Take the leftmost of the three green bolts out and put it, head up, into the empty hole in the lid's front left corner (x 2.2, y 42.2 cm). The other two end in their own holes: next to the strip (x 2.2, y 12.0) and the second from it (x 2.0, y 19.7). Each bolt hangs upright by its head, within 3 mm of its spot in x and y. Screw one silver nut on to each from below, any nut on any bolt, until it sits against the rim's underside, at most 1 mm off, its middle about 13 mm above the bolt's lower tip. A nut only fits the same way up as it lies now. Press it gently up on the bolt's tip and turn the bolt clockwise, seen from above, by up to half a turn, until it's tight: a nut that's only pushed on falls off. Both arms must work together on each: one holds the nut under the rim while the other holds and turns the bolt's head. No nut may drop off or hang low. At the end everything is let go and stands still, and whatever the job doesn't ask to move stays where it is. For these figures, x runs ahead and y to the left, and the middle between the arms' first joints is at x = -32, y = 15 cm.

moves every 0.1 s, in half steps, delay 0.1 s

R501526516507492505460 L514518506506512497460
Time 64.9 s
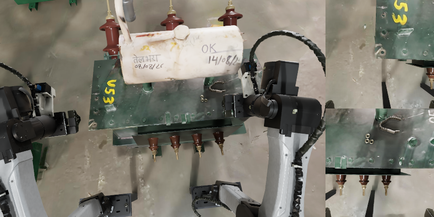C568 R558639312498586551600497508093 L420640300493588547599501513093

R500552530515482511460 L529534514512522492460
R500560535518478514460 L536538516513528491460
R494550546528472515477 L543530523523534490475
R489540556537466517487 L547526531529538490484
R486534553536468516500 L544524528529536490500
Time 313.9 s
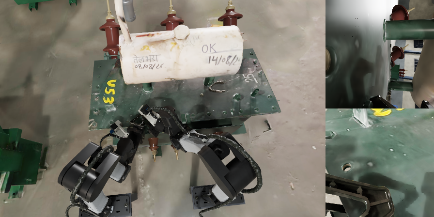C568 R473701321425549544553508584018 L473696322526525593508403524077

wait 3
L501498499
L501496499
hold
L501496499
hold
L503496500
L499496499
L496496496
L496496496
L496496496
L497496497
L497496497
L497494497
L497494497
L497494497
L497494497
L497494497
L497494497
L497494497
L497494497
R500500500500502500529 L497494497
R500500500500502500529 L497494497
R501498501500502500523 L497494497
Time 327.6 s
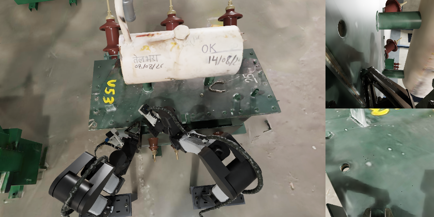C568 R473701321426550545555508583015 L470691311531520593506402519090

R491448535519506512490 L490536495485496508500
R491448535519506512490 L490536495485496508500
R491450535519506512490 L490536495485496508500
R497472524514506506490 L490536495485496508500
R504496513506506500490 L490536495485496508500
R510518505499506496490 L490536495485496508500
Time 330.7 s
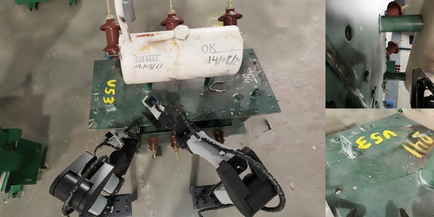C568 R478683327427538556561500579041 L469692311530521593506402520090

R503584435469484487500 L497528494488500505500
R503582435469484487500 L496528496488500505500
R502582436471484486500 L496528496488500505500
R502582436469484487500 L497528494488500505500
R502582436469484487500 L496528496488500505500
R502582436469484487500 L496528496488500505500
R502582436469484487500 L496528496488500505500
R502582436469484487500 L496528496488500505500
R501574442472486487500 L496528496490500507500
R501556456481490491500 L499524496491500505500
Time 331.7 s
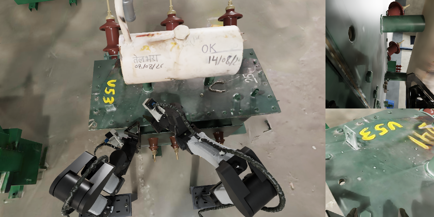C568 R478688323427543552559503581041 L469693311529523593507403522090

R498534472487492495500 L499518496493500504500
R497522481492494497500 L499516496494500503500
R496518484493496498500 L499514496494500503500
R498518486493496495500 L500512497
R499518487494496497500 L500512497
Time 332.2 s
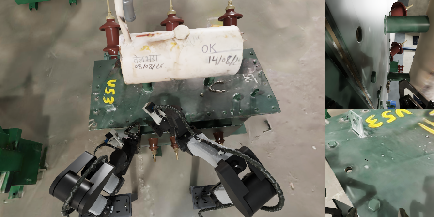C568 R479692320426547548557506582041 L469694310529525592508403523090

R499518487494496497500 L500510497
R498516489494496497500 L500510497
R498516489494496497500 L500510497
R525506483496500498494 L506512497496500501491
R554496476494502500494 L512516495494498503491
R575484470496504501500 L516520494494498503494
R559474479 L514520495494498503500
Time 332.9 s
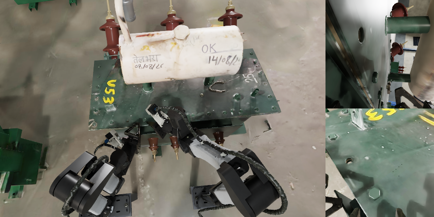C568 R483693318427549548558507581036 L469695310528525593508403524081

R556476487501500504500 L531518501496498501495
R563490492499500501500 L551508508501496499495
R582494495497502503500 L570508512
R560492491 L550508511
R554492494497496503500 L543508512503492497495
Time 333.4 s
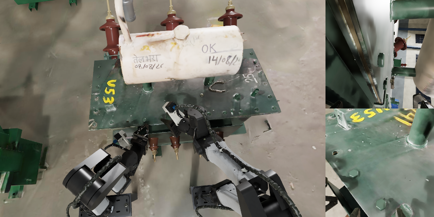C568 R499687320429545555564507577036 L479697310530526592509403524076

R555498498497496503500 L546514512501492499495
R572498508498498504500 L563516510
R552496504 L551506508503496497500
R545494508500494506500 L524506505
R546494515500494506500 L501514501497494503500
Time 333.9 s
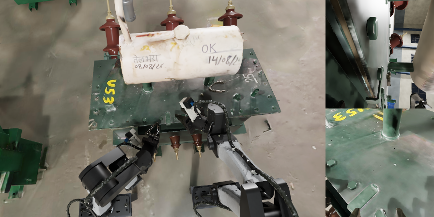C568 R513687324431544558567509574036 L489697312530522593507402521072

R559496530500496506500 L499512501
R544494525501496504500 L503512500
R538496527503494506500 L504512499
R541500530501494507500 L504512499
R555504545501498507500 L504512499
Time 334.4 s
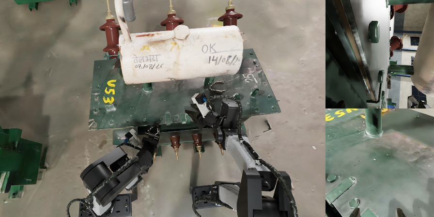C568 R524687329432542560569510572036 L489697312528522593507402521072

R542500535501498507500 L504512499
R535504533503496506500 L506512497
R538508539503496506500 L506512500
R546512550504498507500 L506512500
R538508541503498506500 L507510499
